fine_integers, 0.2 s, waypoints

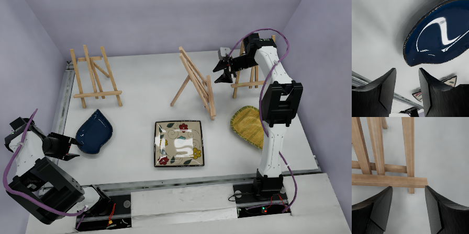R 488 -193 144, 9 88 -46, 99 -1 17, 49. L 212 411 80, 25 -11 -96, 90 -34 27, 36. Camera -95 26 884, 47 -3 -88, -8 -100 -1
48846,-19301,14418,-15248,-16645,-10982,4933,21166,41122,8004,23895,16415,2046,3598

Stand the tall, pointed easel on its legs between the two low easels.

48906,-18030,15655,-14686,-16355,-11566,5044,21161,41119,8000,23897,16427,2029,3574
